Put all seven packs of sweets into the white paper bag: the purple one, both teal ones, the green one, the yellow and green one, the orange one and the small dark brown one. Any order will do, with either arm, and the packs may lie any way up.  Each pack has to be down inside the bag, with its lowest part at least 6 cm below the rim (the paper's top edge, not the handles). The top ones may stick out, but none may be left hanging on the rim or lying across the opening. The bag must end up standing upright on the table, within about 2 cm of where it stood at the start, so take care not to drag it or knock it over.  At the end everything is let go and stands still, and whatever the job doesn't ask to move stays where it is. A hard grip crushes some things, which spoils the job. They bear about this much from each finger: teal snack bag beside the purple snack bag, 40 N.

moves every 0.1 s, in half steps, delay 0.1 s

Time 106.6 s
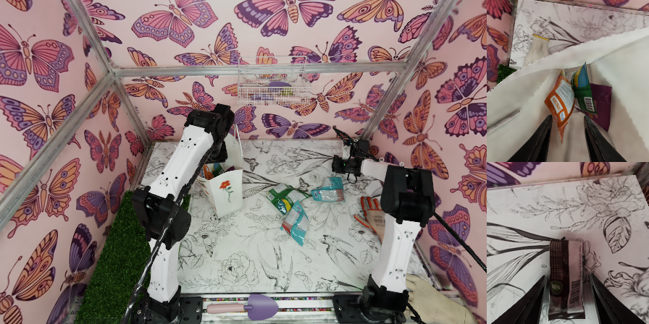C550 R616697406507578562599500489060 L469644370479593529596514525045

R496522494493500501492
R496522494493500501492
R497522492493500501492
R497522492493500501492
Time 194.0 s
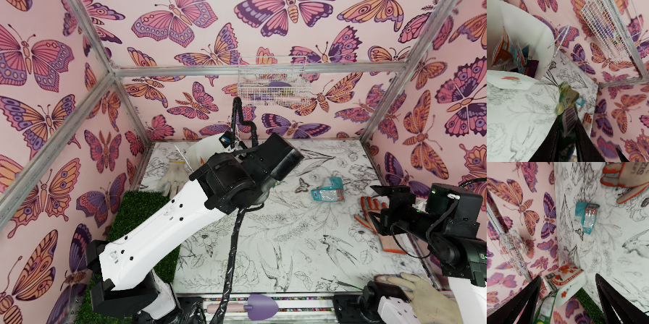C550 R591631322486562577508578438078 L510605336515562577574441533019

R514518454480520492500 L426438485509494514500
R518528466482516497500 L418438495509494516500
R511528472483510500500 L409428502510494519500
R505524476486506503500 L429450506509494516500
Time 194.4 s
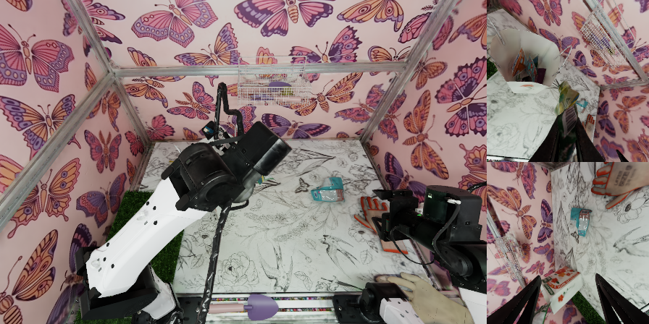C550 R591630318494566575508575435078 L501595334511561578577445533019

R500522478488504504500 L440472526506496522500
R497520480488504504500 L445484547503496525500
R497520480488502504500 L439480566504496523500
R499520480488502502500 L460480546505500515500
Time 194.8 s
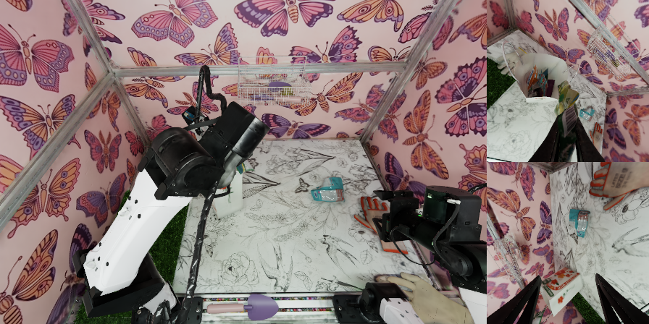C550 R592630317495566575507575434078 L490591339501561579580452536019

R497520480488502502500 L474496543503506514500
R496520479488502502500 L482508551500506515500
R497518480488502504500 L485518565500506515500
R497518480488502504500 L491534572499504513500
